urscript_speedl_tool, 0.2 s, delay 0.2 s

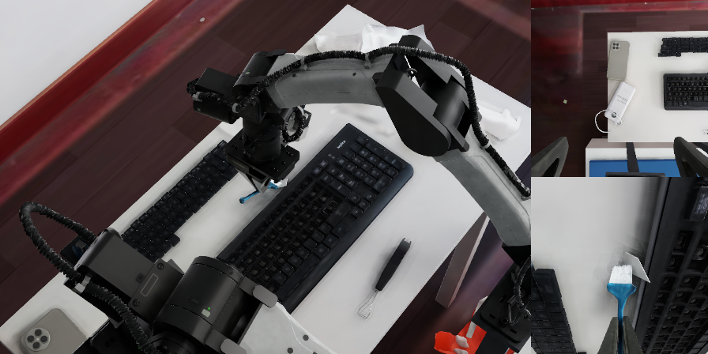R -6 1158 734, -1 100 -8, 80 -4 -59, 5. L -143 849 350, -37 88 30, 65 2 76, 94. Camera 1204, 0 84 54, 100 0 0

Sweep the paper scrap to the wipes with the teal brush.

speedl(in_tool([0.012, 0.004, 0.011, 0.00, 0.00, 0.00]), a=5) # right
rq_move(255) # right
speedl(in_tool([0.000, 0.000, 0.000, 0.00, 0.00, 0.00]), a=5) # left
rq_move(0) # left
